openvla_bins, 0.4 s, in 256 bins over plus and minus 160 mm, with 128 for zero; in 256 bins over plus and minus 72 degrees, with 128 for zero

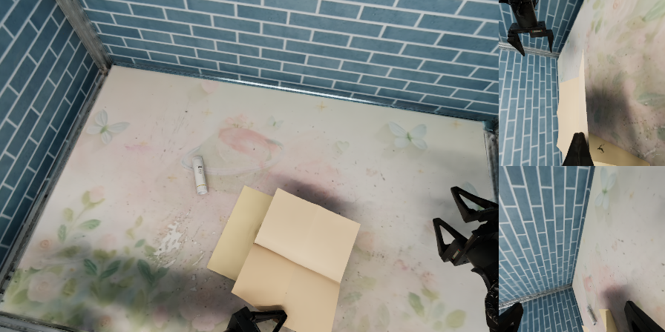R 382 82 612, -22 -68 70, 7 70 71, 93. L 53 264 553, 81 -24 54, -21 74 64, 1. Camera 763, 0 -42 -91

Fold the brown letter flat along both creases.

104 122 136 132 118 118 255 116 83 140 135 135 130 0
